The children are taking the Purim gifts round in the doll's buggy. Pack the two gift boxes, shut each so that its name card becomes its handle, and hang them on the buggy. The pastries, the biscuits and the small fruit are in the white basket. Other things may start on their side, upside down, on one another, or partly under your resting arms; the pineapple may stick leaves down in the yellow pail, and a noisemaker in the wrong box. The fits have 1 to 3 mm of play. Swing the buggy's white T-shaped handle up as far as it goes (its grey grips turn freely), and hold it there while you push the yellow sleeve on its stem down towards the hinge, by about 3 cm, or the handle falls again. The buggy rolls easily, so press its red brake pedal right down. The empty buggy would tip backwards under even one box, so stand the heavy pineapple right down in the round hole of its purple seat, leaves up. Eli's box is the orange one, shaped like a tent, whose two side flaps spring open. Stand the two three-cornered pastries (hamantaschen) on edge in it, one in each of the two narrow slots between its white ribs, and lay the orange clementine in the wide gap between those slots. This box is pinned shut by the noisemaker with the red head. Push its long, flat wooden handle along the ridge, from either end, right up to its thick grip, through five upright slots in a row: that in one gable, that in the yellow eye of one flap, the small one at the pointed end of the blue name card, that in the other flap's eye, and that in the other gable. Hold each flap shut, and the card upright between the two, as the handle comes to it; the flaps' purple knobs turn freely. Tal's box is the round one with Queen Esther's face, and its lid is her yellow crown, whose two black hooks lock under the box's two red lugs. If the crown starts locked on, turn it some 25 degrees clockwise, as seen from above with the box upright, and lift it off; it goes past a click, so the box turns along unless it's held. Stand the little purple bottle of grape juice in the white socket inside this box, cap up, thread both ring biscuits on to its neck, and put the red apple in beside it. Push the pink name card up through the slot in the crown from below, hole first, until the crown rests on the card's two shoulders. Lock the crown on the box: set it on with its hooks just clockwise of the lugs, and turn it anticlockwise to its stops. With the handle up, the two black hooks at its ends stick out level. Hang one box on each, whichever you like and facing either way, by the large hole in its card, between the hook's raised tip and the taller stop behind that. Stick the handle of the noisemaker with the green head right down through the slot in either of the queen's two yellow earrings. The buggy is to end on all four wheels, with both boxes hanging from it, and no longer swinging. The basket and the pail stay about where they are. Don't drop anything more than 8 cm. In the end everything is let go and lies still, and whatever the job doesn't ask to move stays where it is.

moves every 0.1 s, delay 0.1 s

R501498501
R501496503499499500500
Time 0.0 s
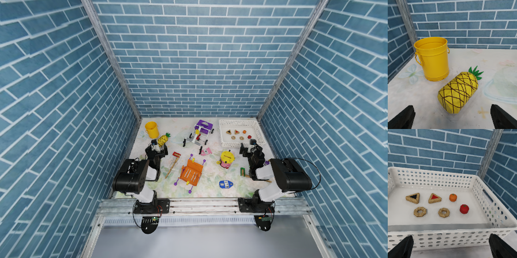C550 R603696379515518597598485488093 L440697374485521597599502515092

R501492506497497499500
R502485511496496498500
R503478515494494497500
R502481515491493497500
R501486515487491496493
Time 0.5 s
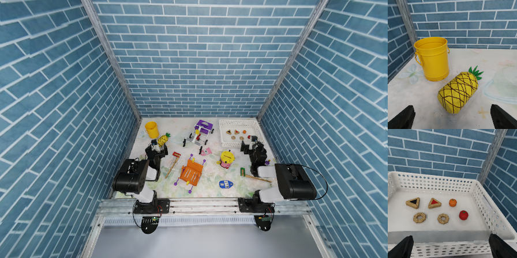C550 R604690383512519597598484491093 L440697374485521597599502515092

R500492515484489496493
R499496517482487495494
R497497519480486495500
R494500520479484494500
R492506522477483494500
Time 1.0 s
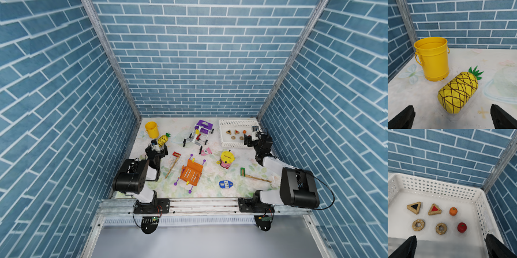C550 R604681392503532595597478505084 L440697374485521597599502515092

R492516521474482494495
R491520520473482494495
R490521519474481494495
R489522517474480494500
R489526515474480494500
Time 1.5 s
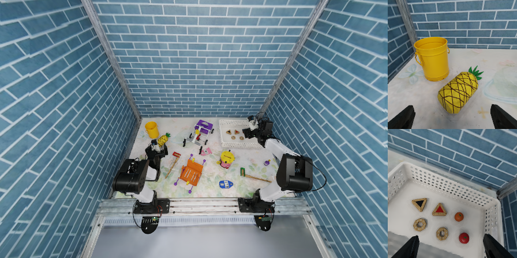C550 R602682405489555583592474530078 L440697374485521597599502515092

R490528514474480494500
R491533512474480495494
R491537511474480496494
R490542507475481498494
R490543503476482499500
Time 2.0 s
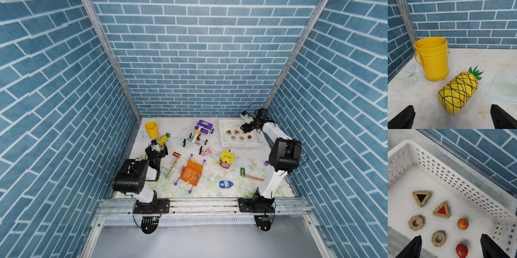C550 R601690417479575562581478554072 L440697374485521597599502515092

R491538497479485500500
R492532495482487501500
R492526494485489502500
R493521495487490502500
R493519494489491502500
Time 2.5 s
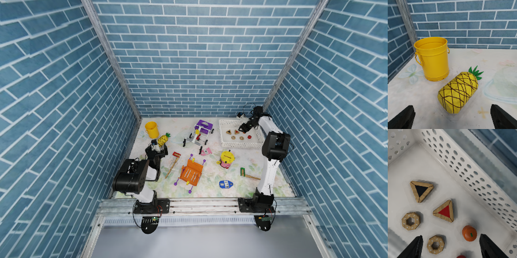C550 R600702422474586543572487568070 L440697374485521597599502515092

R493517493490493502500
R493515492491494503500
R493513494491494503500
R493513495492494503500
R493514495492494503500
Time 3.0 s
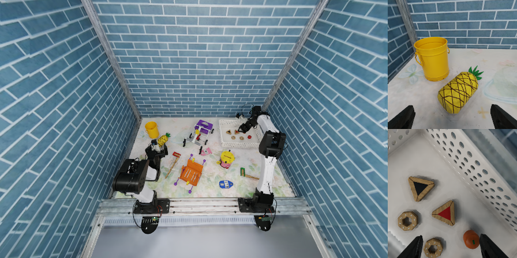C550 R600706423473589536568492573070 L440697374485521597599502515092

R492514492492495503500
R492511491493496503500
R492508491494497503500
R492506492495497503500
R493505493496497503500
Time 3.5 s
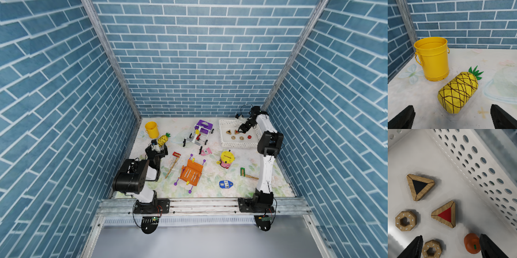C550 R600708423472591532566495575070 L440697374485521597599502515092

R493506494496498503500
R495504495497498502500
R496502498
hold
hold
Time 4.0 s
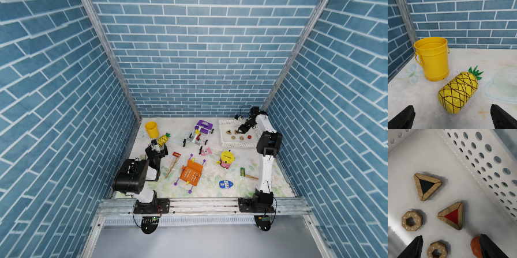C550 R599710422469591528564499577070 L440697374485521597599502515092

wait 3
R499507502
R497515503500502500500
R497516502
R495520503
R496518505
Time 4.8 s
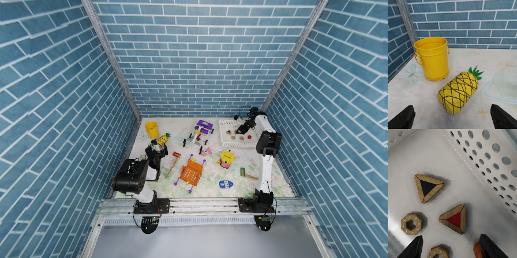C550 R597712422468591527564499577070 L440697374485521597599502515092

R497518505
R498518503
R498517503
R498516503
R498515503
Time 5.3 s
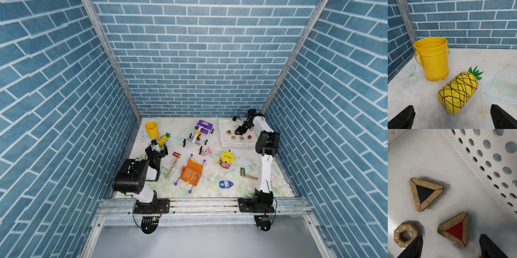C550 R596716423468591528563499577070 L440697374485521597599502515092

R498516503
R499515502
R500512501
R501509500
R502507500
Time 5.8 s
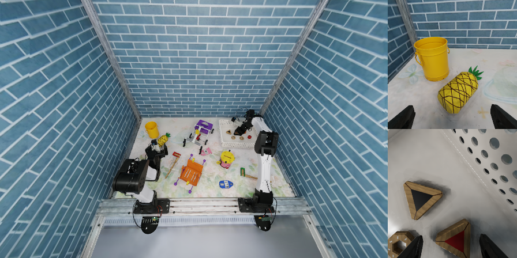C550 R595719424468591528563499577070 L440697374485521597599502515092

R501507500
R501507499
R501507499
R501505499
R502501501
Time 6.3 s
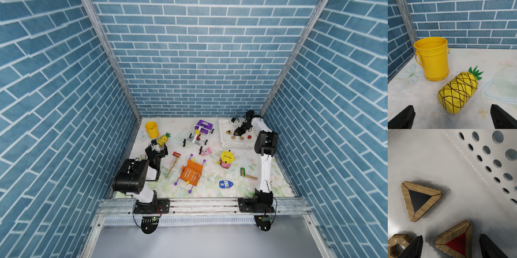C550 R595720424468591528565500576070 L440697374485521597599502515092

R502500501
hold
hold
R501499500501500500464
R500499500501500500464
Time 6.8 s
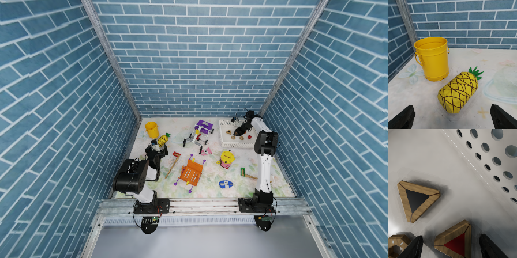C550 R595721424469591528565499576061 L440697374485521597599502515092

R500499500500500500481
R500498500500500500493
R500498500500500500493
R500498500500500500493
R500498500
hold
R500498500
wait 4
R500498500
R500498501
R500498501
R500498501
hold
hold
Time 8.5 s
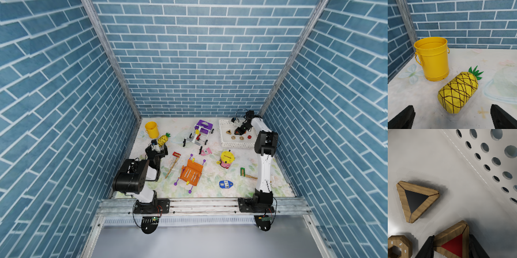C550 R595721424469591528565499576041 L440697374485521597599502515092

R500488500 L503499500499501500500
R500477500 L506498500498502499500
R496465497502499501490 L510495499497503499500
R491459492503497502490 L513492500497504498500
R488459487503497503490 L514492501497504498500
R480453483507494506490 L516493501495505497500
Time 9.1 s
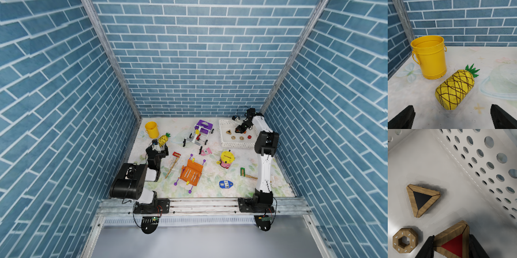C550 R595714424469591529565498576041 L442696373487523596599502513092

R473451480511492508490 L518493501494505496500
R470454480512491509490 L519492501493505496500
R468455485516490510490 L520492501492506496500
R467456488518489510490 L521494499491506496500
R468458487517489511490 L521495498491507496500
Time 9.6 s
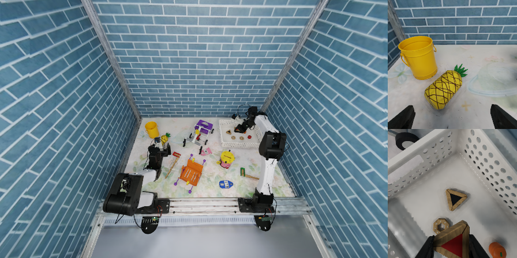C550 R586701415461586532561498579041 L448692372494529595600500507092

R467458486518488511490 L524494497490507495494
R466457484519488511490 L526493498489508495494
R466460481518488511490 L527491498489508494500
R465462479519488511490 L528489496489509494500
R465464478519487511490 L530489494488509494500
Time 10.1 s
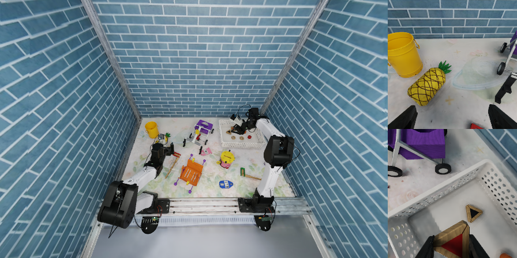C550 R576690406448576539553493585041 L457689372504540592600496498087

R467468477518487511490 L530489494488509494500
R468469475518487511490 L533487494487510494494
R468472472518487511490 L535487493486510493494
R468474471518487511490 L535487492486510493500
R468475470518486511490 L536488491485511493500
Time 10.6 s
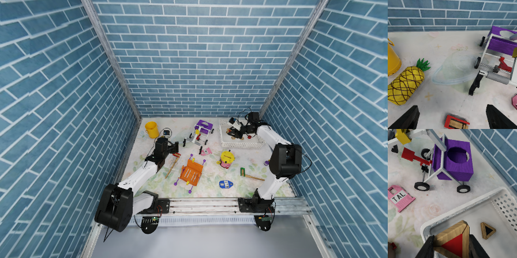C550 R565683394435564541544487589041 L468683371517550585598489486082

R468477468518486511490 L536491490483511494500
R470480467517487511490 L536491490483511494500
R470482465517487511490 L537490490483511494494
R471483465517487511490 L537489489483511493494
R472484466516487511490 L536489488484511494500
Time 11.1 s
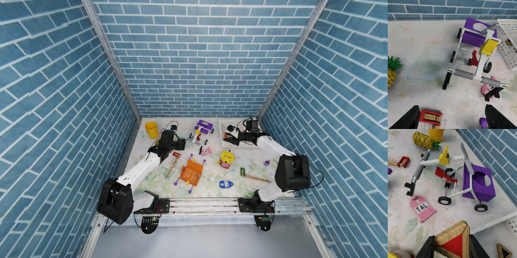C550 R554681380424552539533479592041 L482678369532562572595479475078

R472484465516488511490 L537488487484512493500
R472484464516488512490 L538487487483512493500
R474485466515489511490 L536487488484512493500
R478485472513490510490 L539485487483512493494
R481485477512491509490 L541484485482513493494
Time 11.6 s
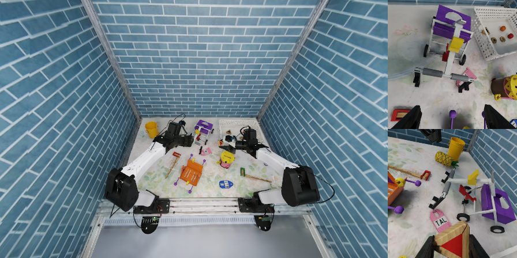C550 R544680365414539534523470593041 L495672368546570555589468467075

R486486482510493508490 L536486486484512494500
R491488487508495506490 L537487485483512494495
R495489493507497505490 L538488483482513494495
R498491495505497504490 L534489485484511495500
R498493495504497503490 L536489484483512495493
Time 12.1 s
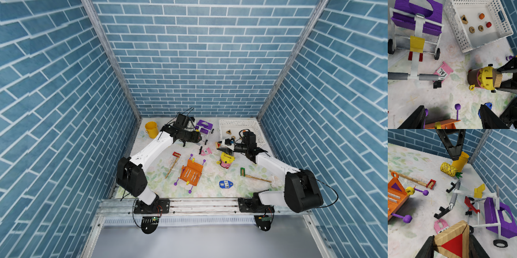C550 R540678361411532532520465592041 L510666366558574535581456460067

R498494495504498502490 L536490483481512495493
R499494495504498502490 L533491485483511495500
R499495496503498502490 L531496485483511496487
R499496497 L526501483483510498487
L525500486485509499492
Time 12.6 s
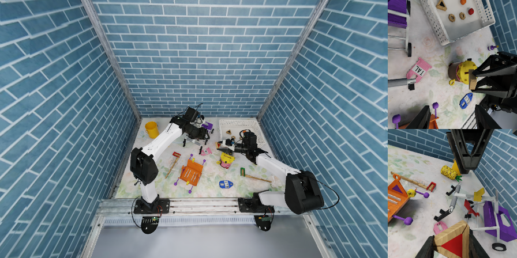C550 R540676360410530531519463591041 L522663365565575515573445458051

L522501486487508499500
L516501487489506499500
L512501488490505499490
L511501490491504500490
L511502492492504500494
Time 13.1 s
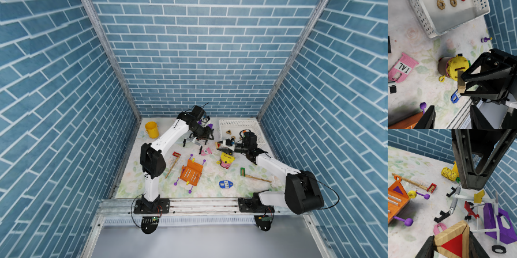C550 R540676360409529530518462591041 L529663364566575502570441460040

L512502492492504500500
L511503491492504500500
L510503492493504500500
L507502492494504500500
L505500492495503499500
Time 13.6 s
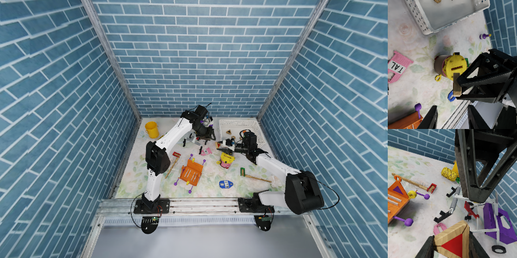C550 R540676360409529530518462591041 L533665363565576496569439461037

L503499493496502499500
L503499493497502499500
L503499494497502499500
L503499494497502499500
L503499495498502499500
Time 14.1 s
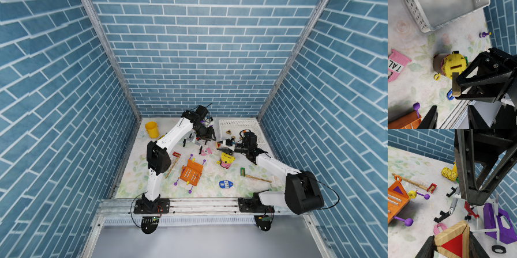C550 R540676360409529530518462591041 L533665363565576494569438462037

L502499497
L502500499
hold
hold
hold
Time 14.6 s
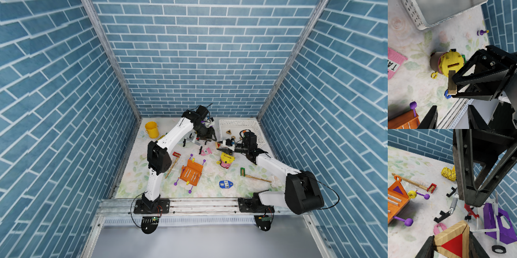C550 R540676360409529530518462591041 L534664362565575492568437462037

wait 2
L505506499
L510511498
L510513499
L510515500499499500500
L508514503
L507514503
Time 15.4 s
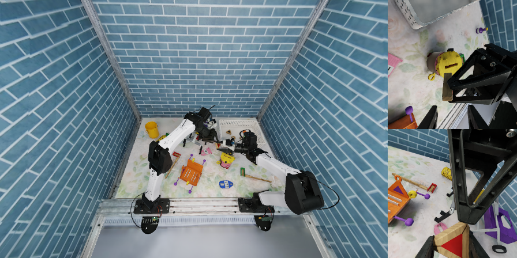C550 R540676360409529530518463591041 L537666360566575491566437459037

L506514503498497501500
L506514502498498501500
L506513503499497501500
L506513502499497501500
L506514502499497501500
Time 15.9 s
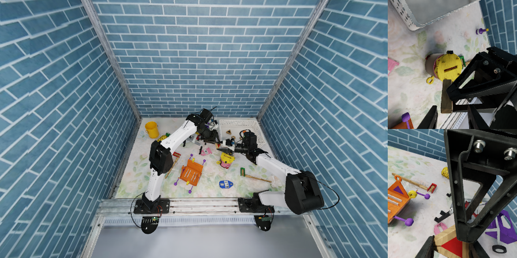C550 R540676360409529530518463591041 L540669360566574490566436460037

L503511503499497501500
L501510504499497502500
L499509504499497502500
L499508504499497502500
L499507504499497502500
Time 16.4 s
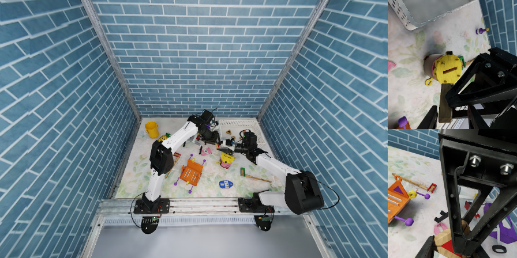C550 R540676360409529530518463591041 L541671360567574490565436460037

L498507503499497502500
L498506503500498502500
L498506503
L499503502
L499502501
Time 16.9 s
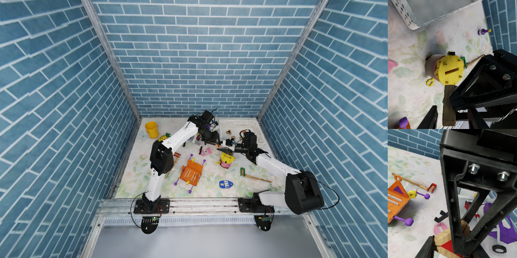C550 R540676360409529530518463591041 L541672360566575491567436461037

hold
hold
hold
hold
L500499500500500500471
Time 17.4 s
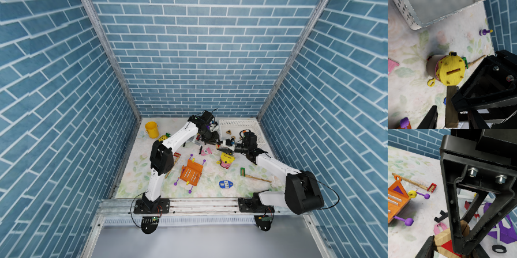C550 R540676360409529530518463591041 L541673360565575491567437461037

L500499500500500500471
L500499500500500500486
hold
hold
hold
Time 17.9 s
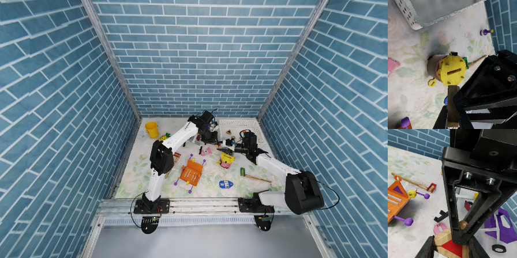C550 R540676360409529530519463591041 L541673361565576492568437462013

L501499500500500499504
hold
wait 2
R500500500500500500515
R499500500500500500515
R509498498500500500511 L490493499
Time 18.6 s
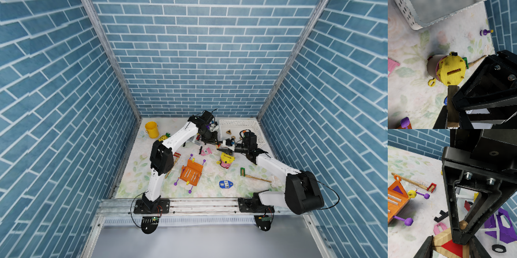C550 R540676360409529530519463591049 L541673361565575492568437462013

R519495495 L479487498500499501500
R526493495499502500500 L470491486502499502500
R529493496498502500500 L463493476505499503500
R528494497496502499500 L461494468508499503500
R523497506494504499500 L465493472512499503500
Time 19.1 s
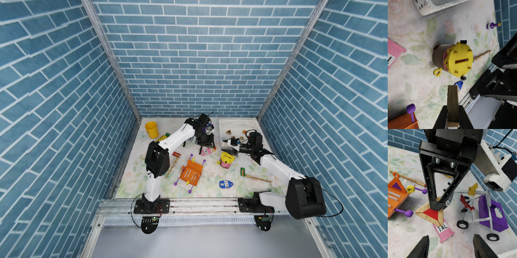C550 R548675360411530534523464591055 L533676355562578489571439465013

R518498514493506499500 L469498477513499503500
R514501520491508499500 L469504479513498504500
R510504517492506499500 L479502487511499503500
R512506521491509499500 L479503486511499503500
R514506524490511499500 L478503485511499503500
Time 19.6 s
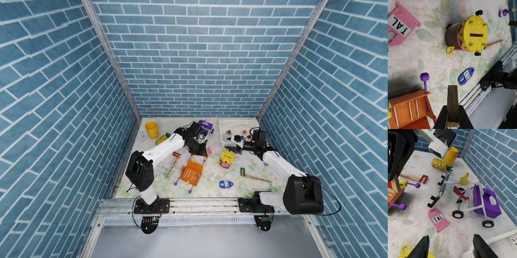C550 R554674364414534538529471591055 L521679343558581497575445463013

R517506530489513498500 L471509477511498505500
R514504524491511498500 L478502484509498504500
R514505524490511498500 L480504486510498504500
R516506525489512499500 L479509486509497504500
R519507531488514498500 L473517477508496506500
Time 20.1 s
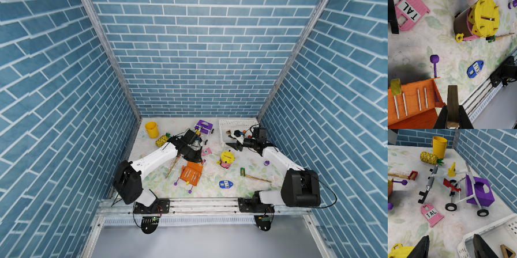C550 R558676372419539544539479590055 L513683335555584503577451459013

R515507523491511499500 L479509485507497505500
R515507523490511498500 L487513490507496505500
R516508525489513498500 L492522493506496505500
R519507530488514498500 L491533488505495507500
R522510534487517498500 L493536492504495506500
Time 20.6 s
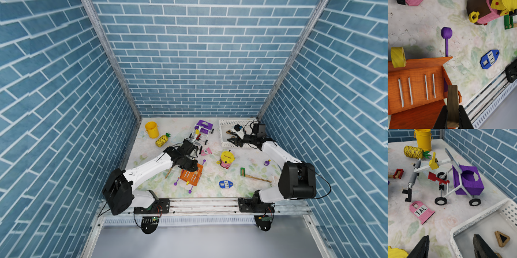C550 R562678381426546549550488586055 L507693325548587506581458459013

R524512536485518498500 L498534500505495503500
R521511529487515498500 L501523506506496500500
R522513530486517498500 L502522509506497500500
R524515531485519497500 L503523510506498499500
R526517536483521497505 L502517509505498500500
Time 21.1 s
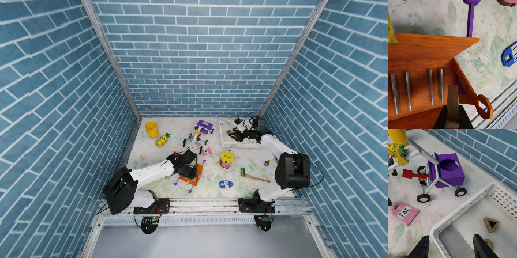C550 R568680392436555554564498577055 L506706322545589507584461461013

R528520537482522497505 L501509507504498500500
R526523534482523496500 L502498507504498499500
R525526531482523496500 L501496506504499500500
R523529528482523495500 L499498504503499501500
R520531527482523494500 L498498503503499501500
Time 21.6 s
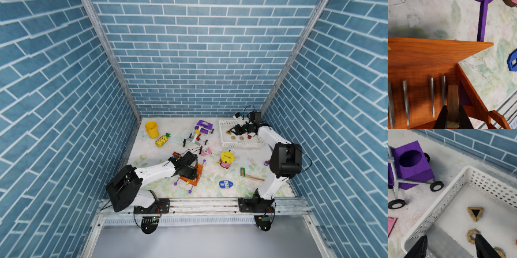C550 R576686406453568557581508558059 L507710323545589509584461461013

R516532524482523493500 L498498503
R511533521482523492500 L499498502
R504535517483522491505 L499498502
R503535514484521490505 L500498501
R503529509487517492500
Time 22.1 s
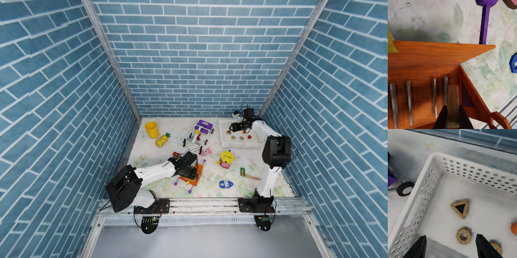C550 R580695415471580553593510536061 L506710324544589511584463461013

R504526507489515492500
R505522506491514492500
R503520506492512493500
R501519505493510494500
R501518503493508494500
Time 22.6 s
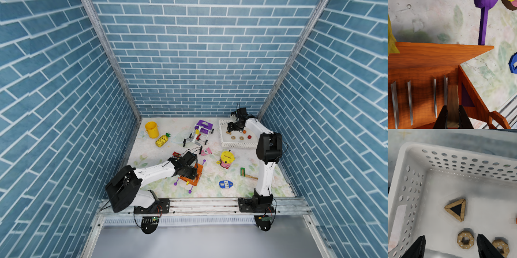C550 R579703419486588546598506518064 L506710324544589512584463461013

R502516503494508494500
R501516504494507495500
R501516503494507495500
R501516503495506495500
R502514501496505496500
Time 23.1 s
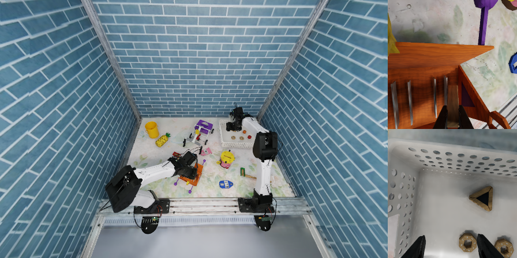C550 R578706420493590542599502511064 L506710324544589512584463461013

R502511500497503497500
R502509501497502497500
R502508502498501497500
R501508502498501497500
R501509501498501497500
